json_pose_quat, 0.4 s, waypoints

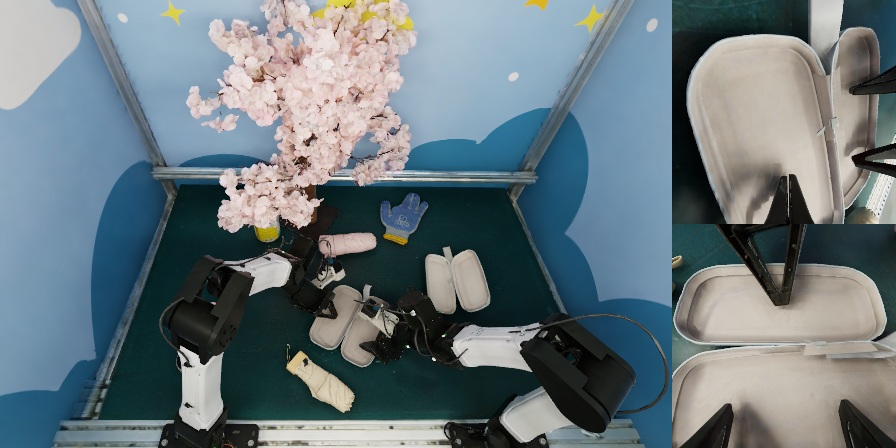R 236 -49 25, 34 64 -69, 88 -47 1, 78. L 283 47 23, -16 -62 -77, -52 -60 60, 0. Camera -122 67 891, 63 -3 -78, -1 -100 3
{"right": {"position": [0.236, -0.049, 0.025], "rotation": [0.199, -0.787, -0.477, -0.337], "gripper": 0.078}, "left": {"position": [0.283, 0.047, 0.023], "rotation": [0.342, 0.895, -0.286, 0.019], "gripper": 0.000}}

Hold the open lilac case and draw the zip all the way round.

{"right": {"position": [0.231, -0.053, 0.018], "rotation": [0.194, -0.798, -0.474, -0.318], "gripper": 0.080}, "left": {"position": [0.284, 0.057, 0.011], "rotation": [0.309, 0.906, -0.290, 0.014]}}
